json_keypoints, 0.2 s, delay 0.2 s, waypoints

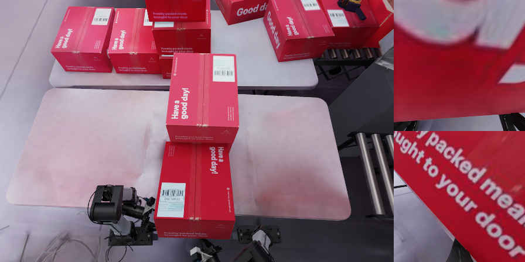R -6 -26 121, 89 42 -19, 46 -73 51, 0. L 69 150 87, -26 -95 -18, -85 13 51, 94. Camera -17 0 1248, 42 -1 -91, -1 -100 1
{"right": {"points": [-112.2, -76.4, 143.4, -10.4, -18.2, 116.1, -1.3, -32.8, 126.3]}, "left": {"points": [100.4, 263.3, 109.0, 20.7, 157.3, 116.5, 117.4, 141.8, 57.8]}}

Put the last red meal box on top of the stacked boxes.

{"right": {"points": [-115.9, -76.0, 121.0, -14.4, -16.3, 95.9, -5.3, -30.7, 106.4]}, "left": {"points": [108.2, 261.9, 127.8, 37.9, 150.8, 148.0, 128.3, 140.1, 78.3]}}
